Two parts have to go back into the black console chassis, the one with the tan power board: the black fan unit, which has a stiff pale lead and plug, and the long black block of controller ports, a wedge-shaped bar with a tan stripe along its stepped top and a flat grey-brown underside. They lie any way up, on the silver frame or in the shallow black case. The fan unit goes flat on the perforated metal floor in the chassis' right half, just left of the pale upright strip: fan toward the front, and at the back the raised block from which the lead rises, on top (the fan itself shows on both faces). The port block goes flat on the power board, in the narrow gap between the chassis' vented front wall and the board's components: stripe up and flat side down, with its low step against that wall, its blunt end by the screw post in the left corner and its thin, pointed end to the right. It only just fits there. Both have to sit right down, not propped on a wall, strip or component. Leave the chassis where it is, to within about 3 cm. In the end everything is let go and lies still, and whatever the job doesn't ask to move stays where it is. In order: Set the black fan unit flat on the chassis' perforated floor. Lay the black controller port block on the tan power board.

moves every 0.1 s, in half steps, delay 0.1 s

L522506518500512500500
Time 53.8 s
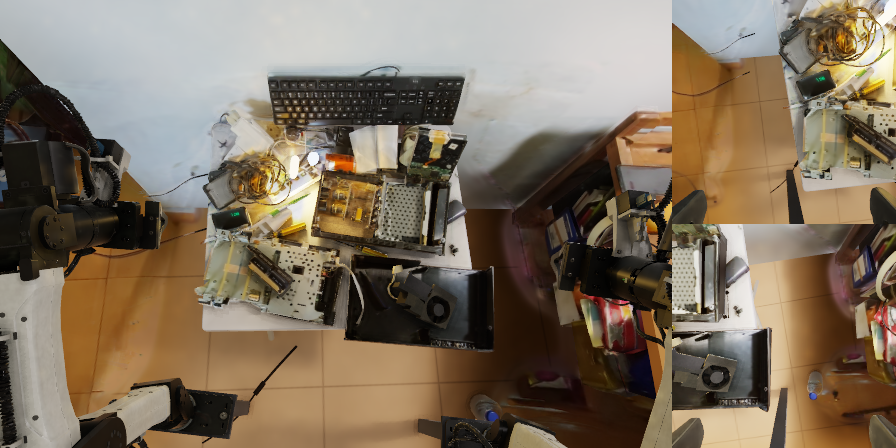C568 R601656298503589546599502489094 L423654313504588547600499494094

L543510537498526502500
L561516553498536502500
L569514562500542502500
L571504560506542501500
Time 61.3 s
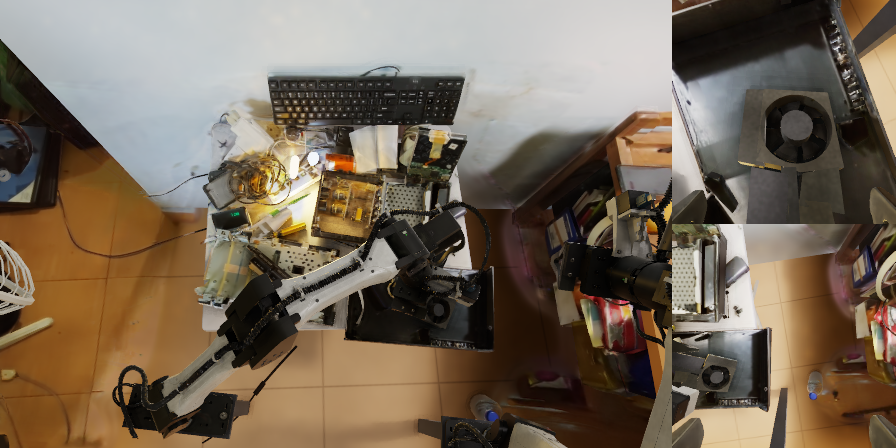C568 R601656298503589546599502489094 L552712299540590484460502408094

L511530489
L515540489
L517542491
L518542495
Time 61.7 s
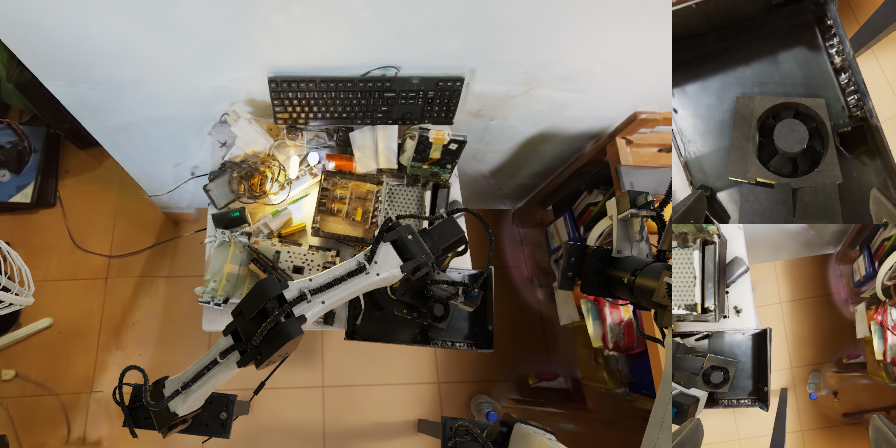C568 R601656298503589546599502489094 L553716297538591483459500409094

L518538496
L516534499
L514534499
L512532499
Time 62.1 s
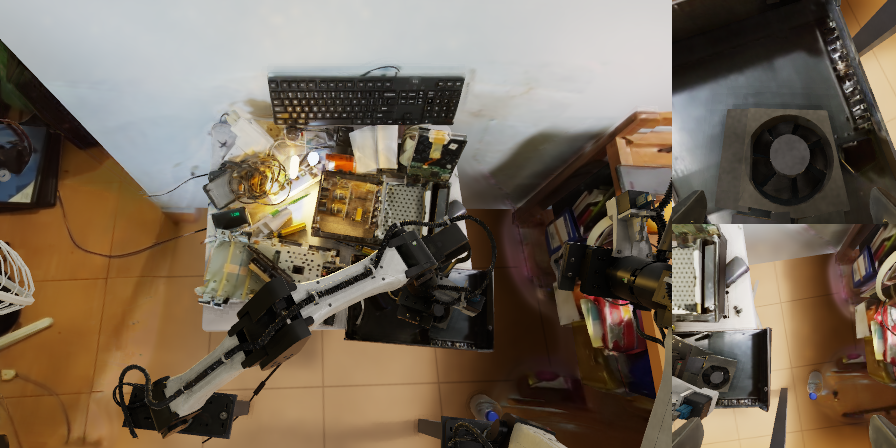C568 R601656298503589546599502489094 L555719296538591483458500409094

L510532501
L510534501
L508530501
L506526499
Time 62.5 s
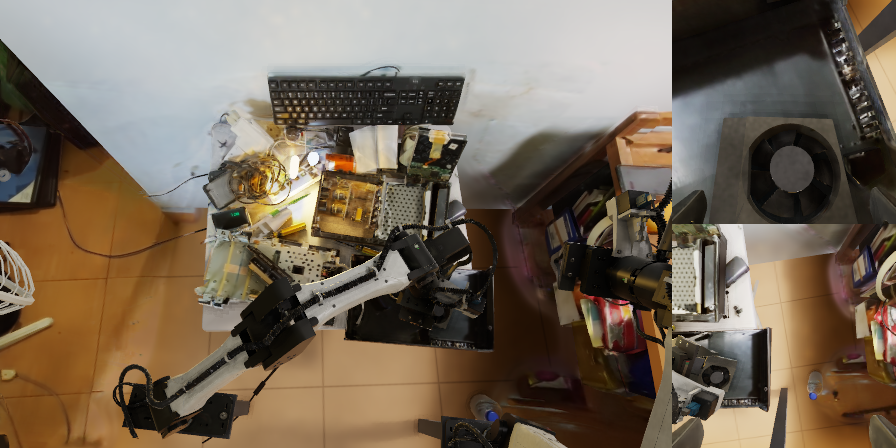C568 R601656298503589546599502489094 L556722296538591482458500409094

L504520500
L504516502
L502514504
L502514504
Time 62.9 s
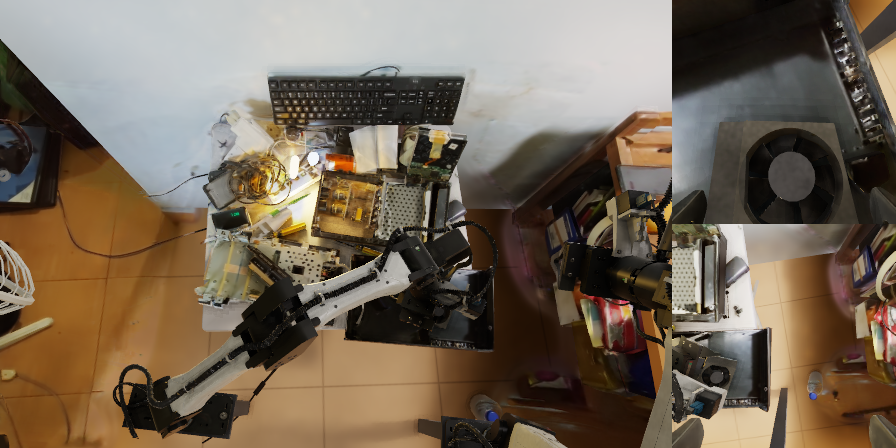C568 R601656298503589546599502489094 L556723295539591483459500409094

L500514502
L500508502
L502504504
L502498504
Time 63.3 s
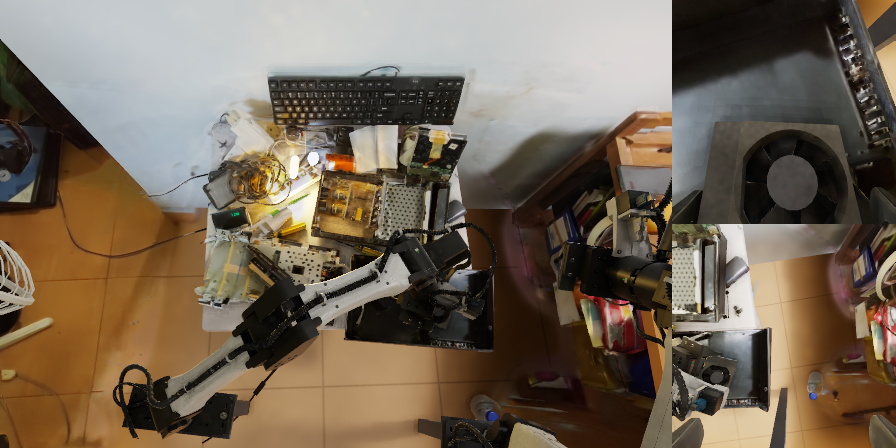C568 R601656298503589546599502489094 L556724295539591483460500408094

hold
hold
hold
hold
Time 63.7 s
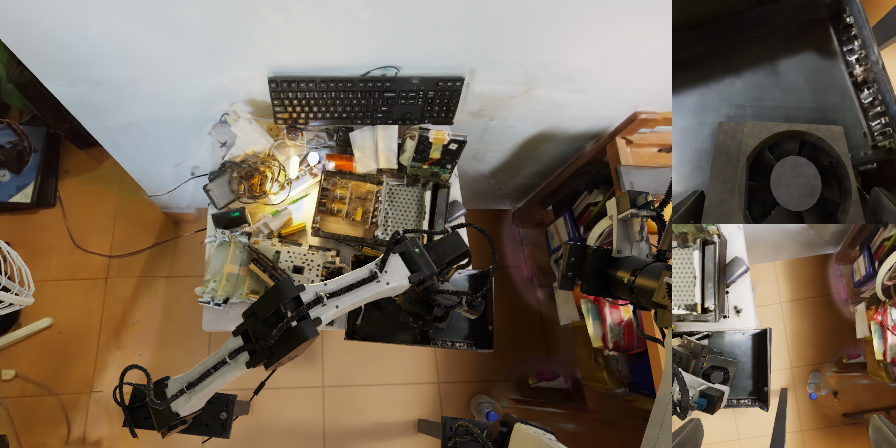C568 R601656298503589546599502489094 L556724296539591484461500408094

L500498500500502500460
L500498500500502500460
L500498500500502500460
L500498500500502500460
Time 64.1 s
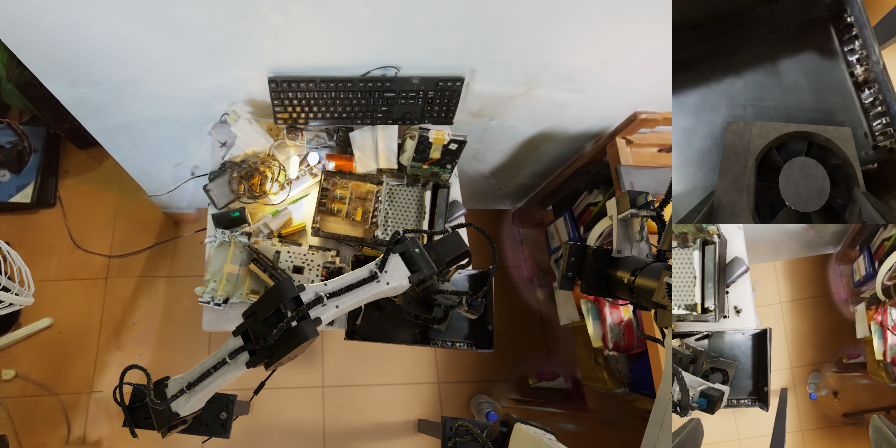C568 R601656298503589546599502489094 L556724296539591484461500408074

L500498500500500500460
L498498498500500500460
R494500499506494501500 L498468498
R488498497514490501500 L498438498
R480496496520484502500 L500410500
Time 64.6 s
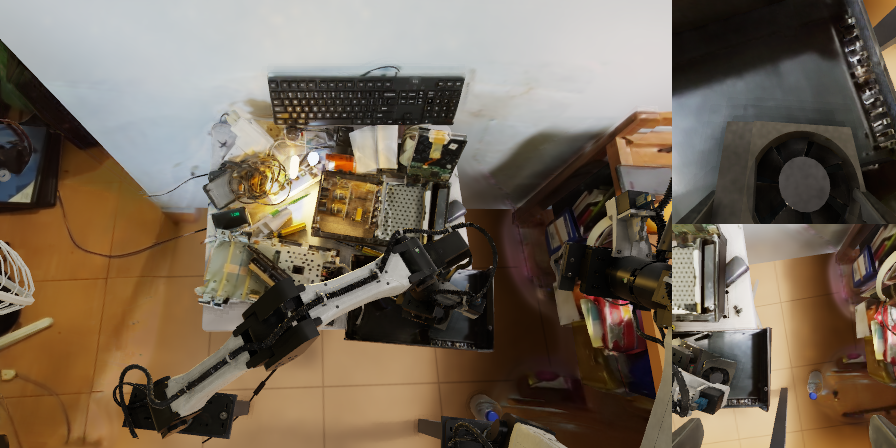C568 R600657297502589546599503490094 L557720296539591484461501408074

R471484494530478501500 L500396498496496498490
R468476497538474503500 L496400494492492501490
R466478499542472500500 L491436491478480502490
R464478501544470500500 L489470489466468503490
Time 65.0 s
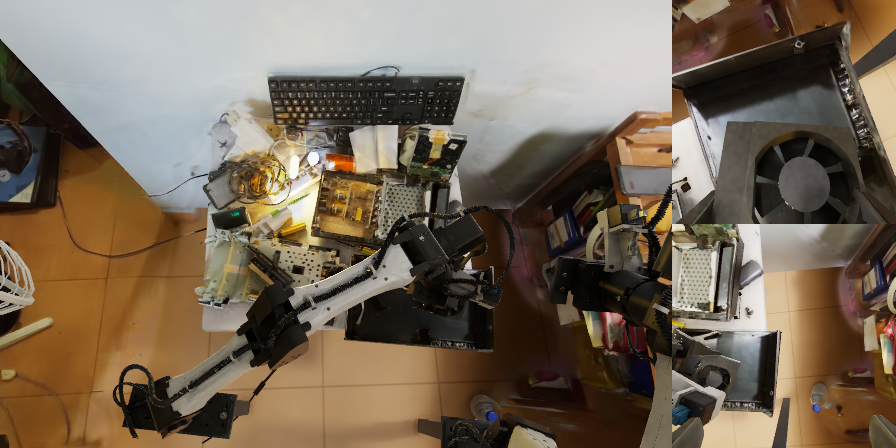C568 R596657295497583556600505498094 L561705298545589487463505407074

R462478503546468498500 L489492487456462504490
R464474505546466496500 L499492490454458500490
R462474503546466494500 L504484498453454496490
R462474503546466494500 L506482505451454494490
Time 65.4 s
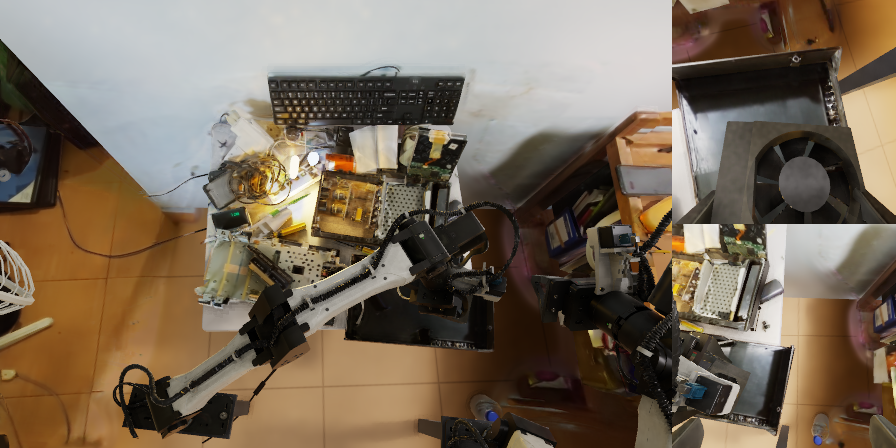C568 R592658293489573568599504511094 L560706295545587479480487403074

R462476501547466492500 L511474509453452490490
R464476499547466490500 L519458512454454484490
R462476499547466488500 L519454510454454484490
R462476497547466488500 L523430512456456480490
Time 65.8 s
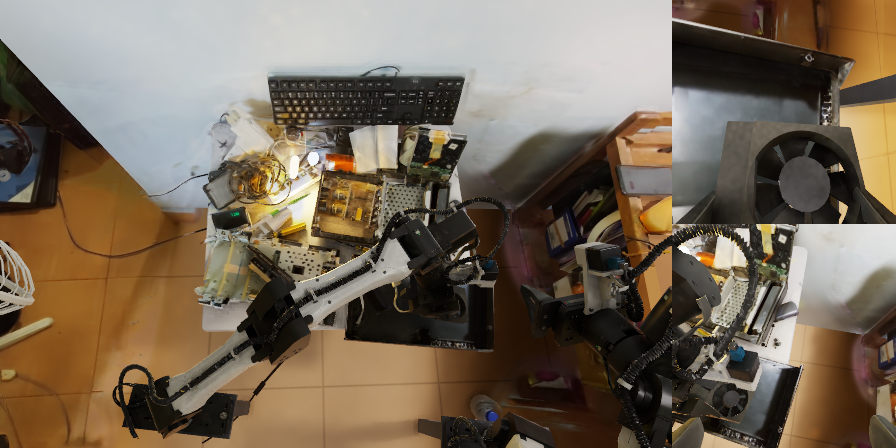C568 R586658291481559579597497526094 L560711295547583470506463407074

R461478495547466486492 L523414514458456477490
R463480493547468484492 L521404514458458477490
R461480491547466484482 L517398515456460478490
R461482491547466482486 L517394513456462478490
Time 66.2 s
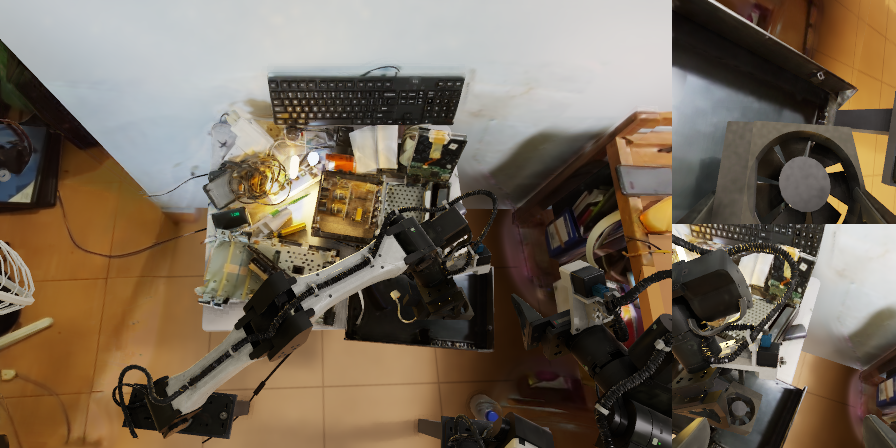C568 R582659289474547585593488535081 L562711295553577465522448418074

R463482489546468480485 L513392513456462478490
R461488487546468480492 L511394511454464480490
R463488485546468478500 L511392511454466480490
R463488485546468478500 L511390511454468480490
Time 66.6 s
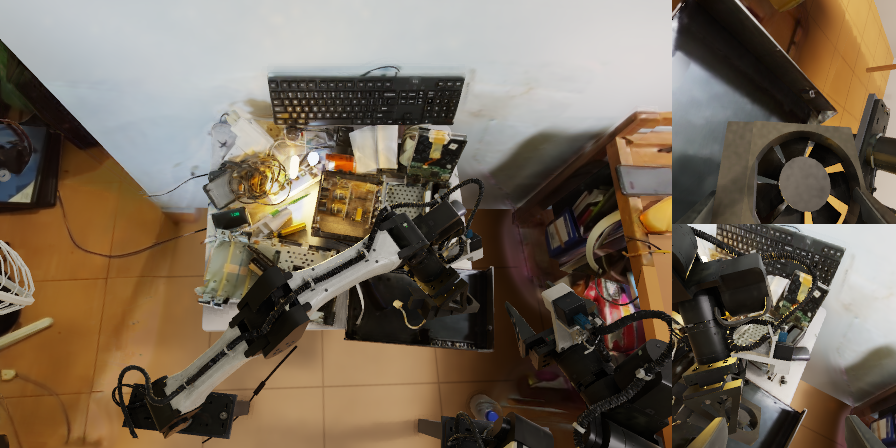C568 R577661287467534588587475543067 L563708296560569460537432437074

R462490483544470476500 L505392512452468480490
R462494481546470476500 L503390510450470482490
R464496479544470474500 L501388510450472482490
R466500479544470474500 L501386512452474482490
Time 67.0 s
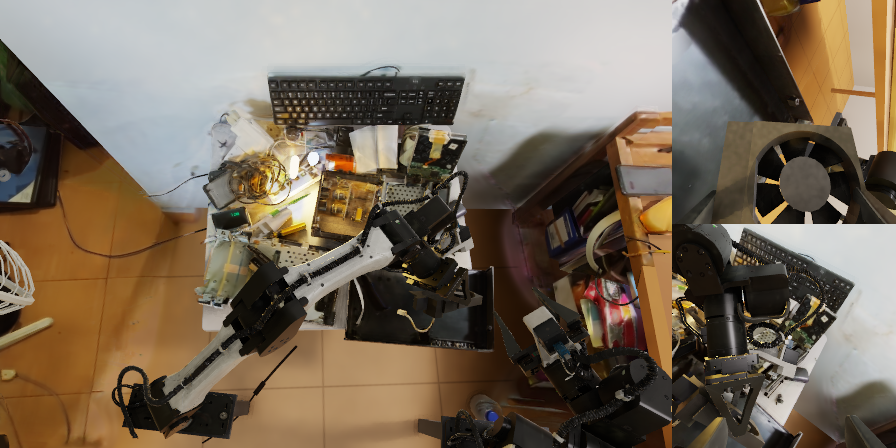C568 R573664285459522588579460547067 L563706297566560455547420463074

R464502477544470472500 L495386508450476484490
R464506475544470472500 L493386509450478484490
R464510475544472472500 L491384507449480486490
R466512477542472472500 L489386507449482486490
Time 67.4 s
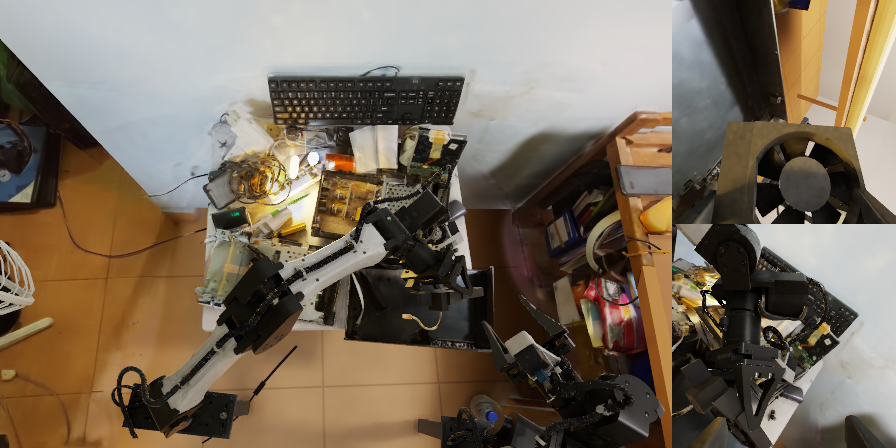C568 R569667282451512586569445547067 L563702297571550451554416491074

R465510485538474473500 L484386505449484486490
R463508493534478475500 L480386504449486488490
R460500507528484480500 L478386504451490488490
R463496519523490484500 L478388504457492488490
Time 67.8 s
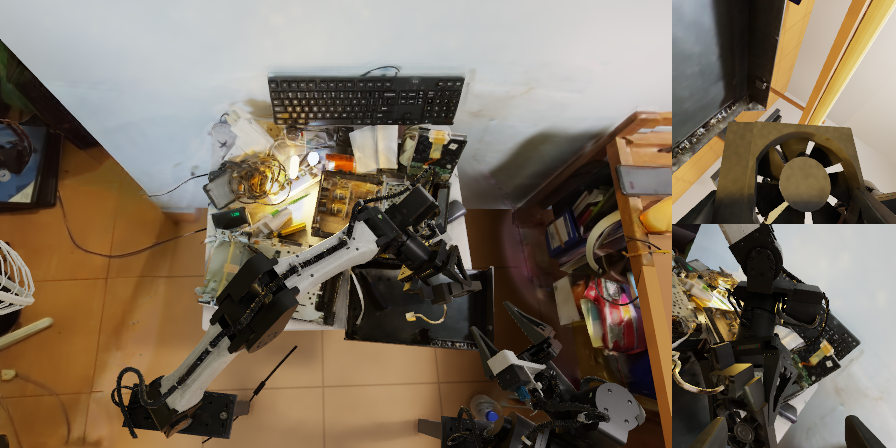C568 R563671281440506580557433547067 L561699298574540446557420519074

R480490528517500489500 L478394502465496487490
R497492534513510493500 L478400502473498486490
R503494534508512495500 L480402502479500486490
R501494530508510497500 L480406500483500485490
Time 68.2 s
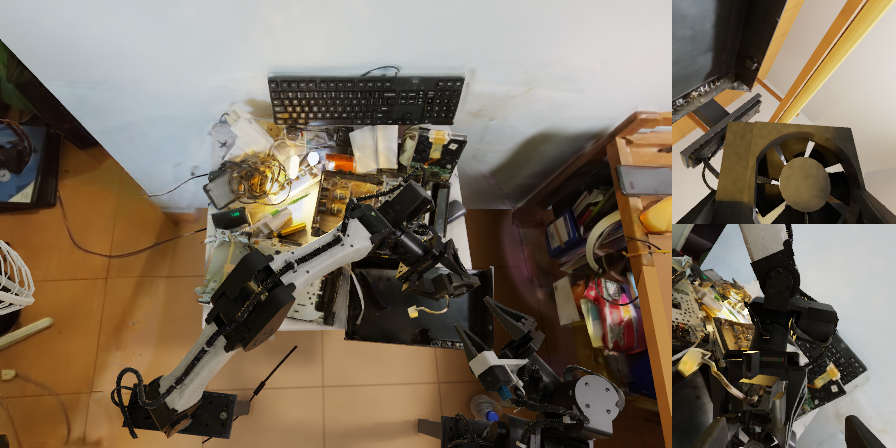C568 R558671284438505578552428546067 L560695298576532443558428537074

R498492526508508497500 L480408500487500483490
R498494524508508499500 L480410500489500483490
R496492522506506499500 L480410502491502483490
R498494520506506499500 L480410504491502483490
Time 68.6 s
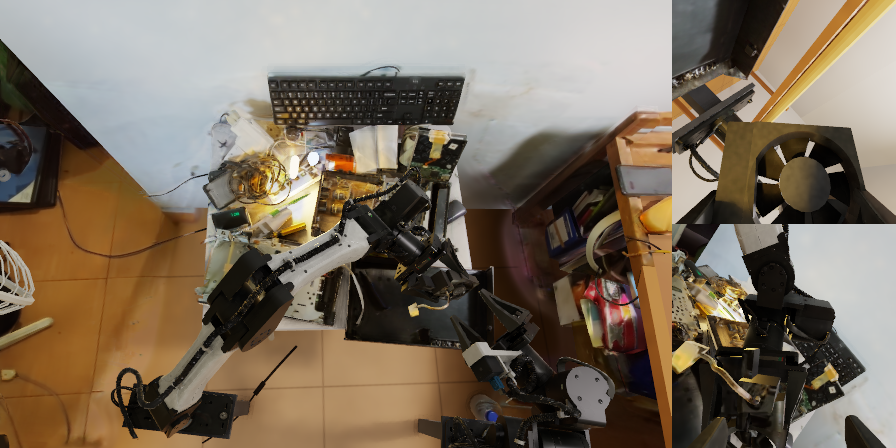C568 R557671287439505579552427545067 L559694298576529442559432544074

R499492516506506501500 L480414504495502482490
R503490510506506501500 L482416504498502482490
R502490506506504501500 L482420502502502482490
R502492504 L484420501504502482490
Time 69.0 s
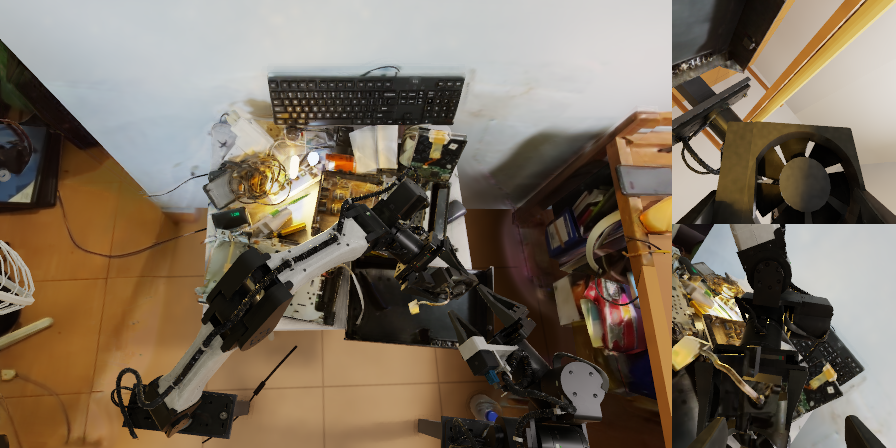C568 R557671288440505580552427544067 L559693298576527441559434546074

R500492504 L484420501504504480490
R500494504 L486424503506502481490
R500496502 L490442501507502485490
L496468498503502492490
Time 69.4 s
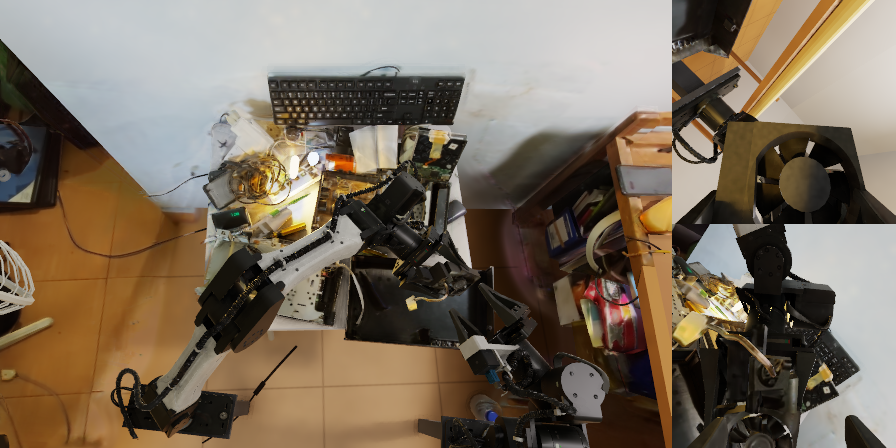C568 R557670289441503580553426542067 L557683298578522441553428544074

L500496496
L502514498
L502516500
L502516500
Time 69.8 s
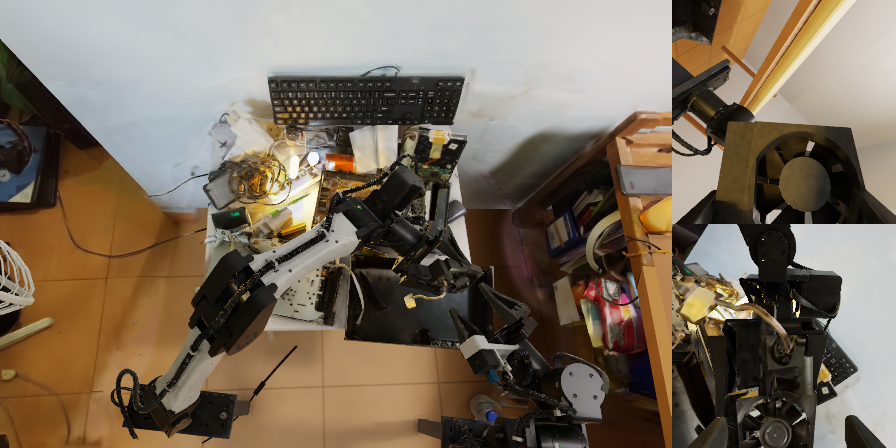C568 R557670289441503581553426542067 L557681298578521441553427544074

L502516500
L502514500
L502514500
L502514500
L502514500
L502514500
R485498517 L502514500
R474496530502500500500 L502512500
R471494539504500500500 L502512500
R483488542508506501500 L502512500
R493478537512508501500 L502510500
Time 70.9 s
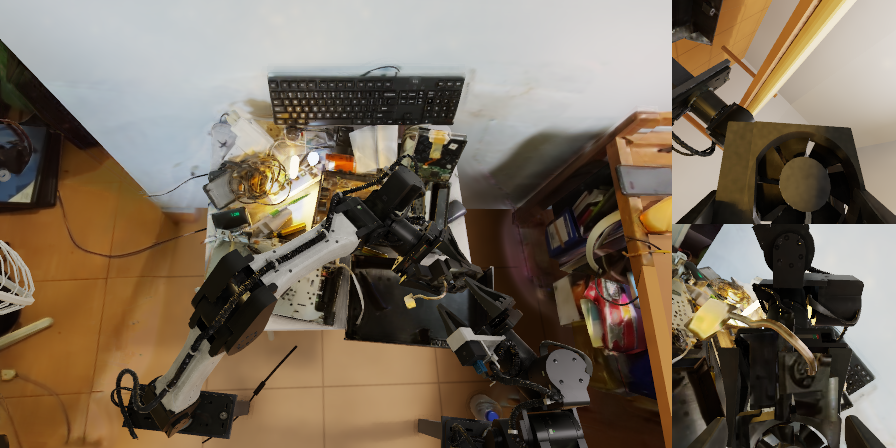C568 R552673293438506578551428546067 L557682298578521441553427544074

R495476531512508501500 L500508502
R494476525510506501500
R494476521510506501500
R496476520510504501500
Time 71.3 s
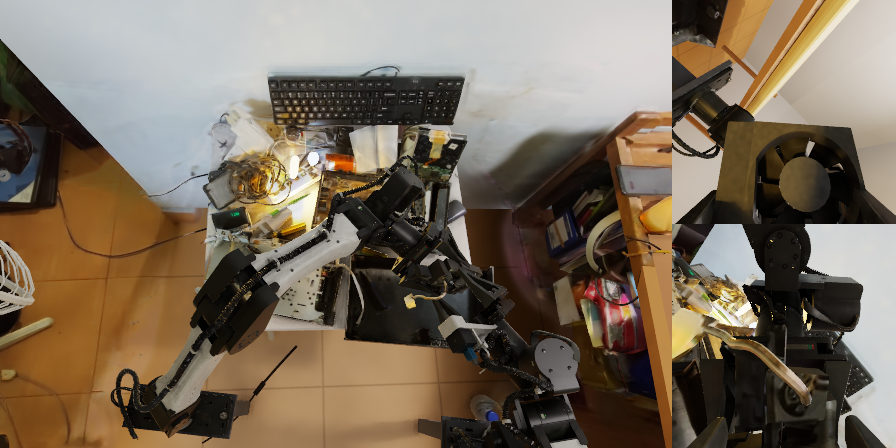C568 R550673296439505579551427545067 L557683298578521441553428544074

R496474520510504503500
R496474520508504503500
R495472514510502503500
R499470508510502501500
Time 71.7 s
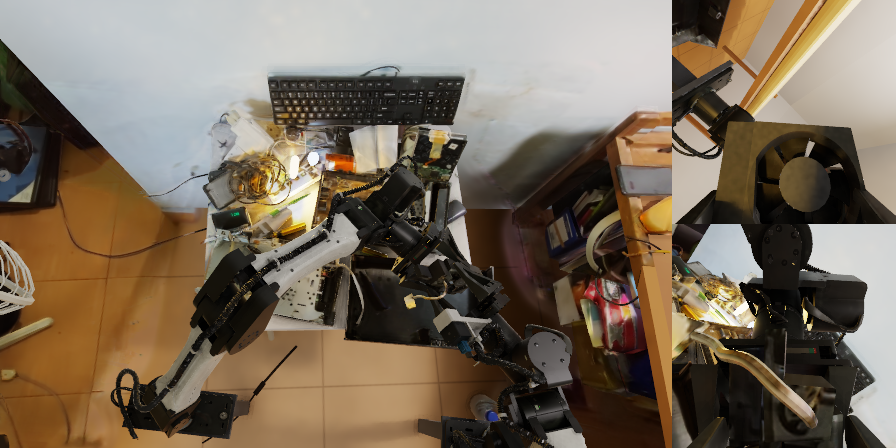C568 R549674298439506579552427545067 L557683298578521441554428545074

R502468506510502501500
R502470504508502501500
R500470504508502501500
R500470504508502501500
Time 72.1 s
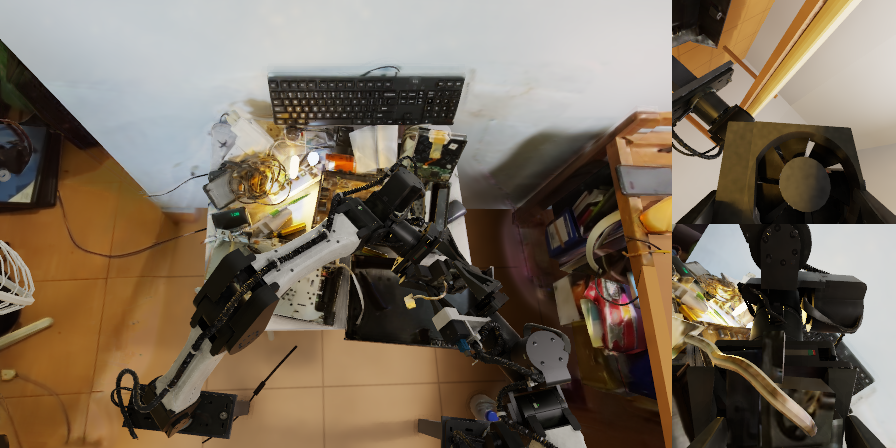C568 R549673299440505580552427544066 L557683298578521441554428545074

R500472504508502501500
R502474504508500501500
R500482502
R500490500
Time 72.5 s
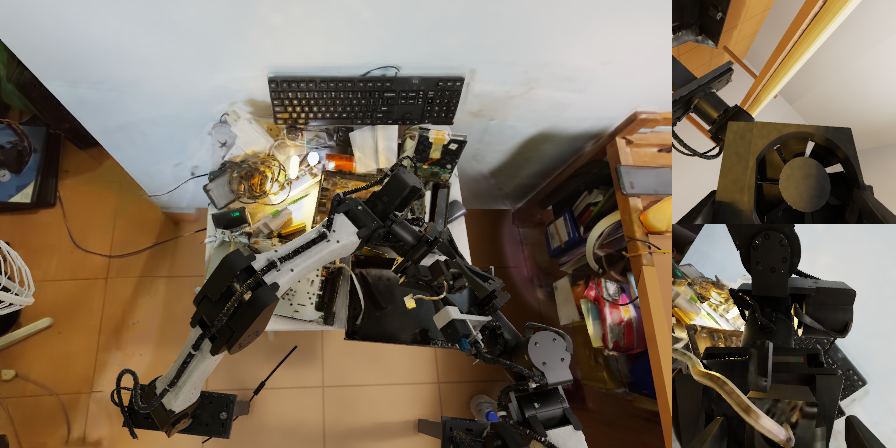C568 R549670299440502580553426541066 L557683298578521441554428545074

hold
hold
hold
R500500500500500500460
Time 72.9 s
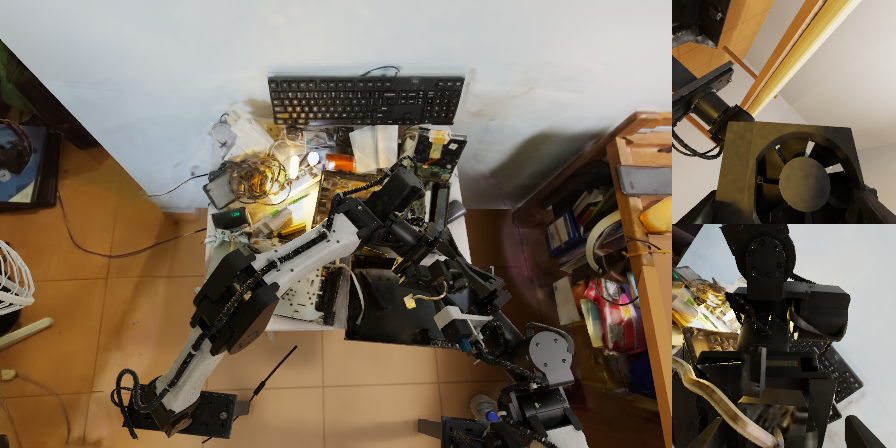C568 R549670299440502580553426541058 L557683298578521441553428544074

R500500500500500500460
R500498500500500500460
R504496502502502500460
R504496502502502500460
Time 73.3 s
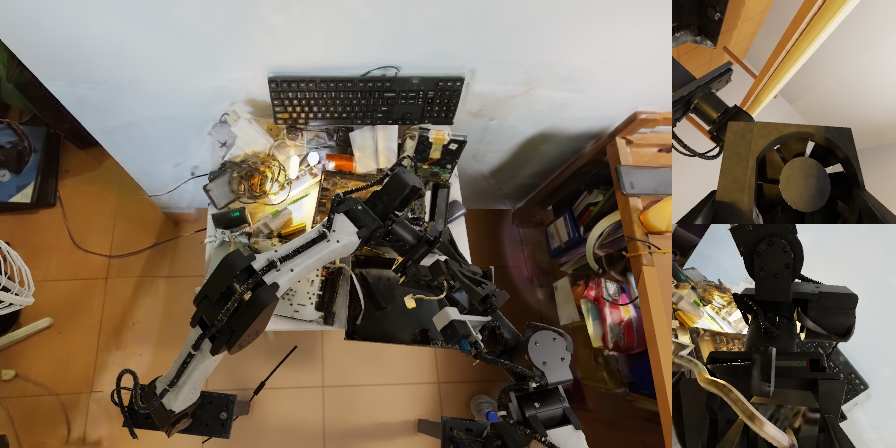C568 R548671299439503579552426543042 L557683298578521441553428544074

R502496502502502500460
R502498504 L500500498500500500521
R502496504 L500500498500500500521
R502496502 L500500500500500500519
